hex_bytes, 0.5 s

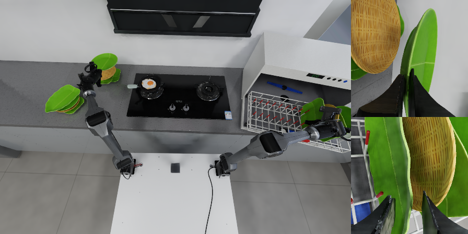R 770 676 329, 61 69 39, 77 -40 -50, 30. L -494 698 729, -8 42 90, -2 -91 42, 6. Camera 865, 1 88 48, 100 -1 0

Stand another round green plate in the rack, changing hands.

83577059E83880081C9854C997177E7856CD8B8FFF
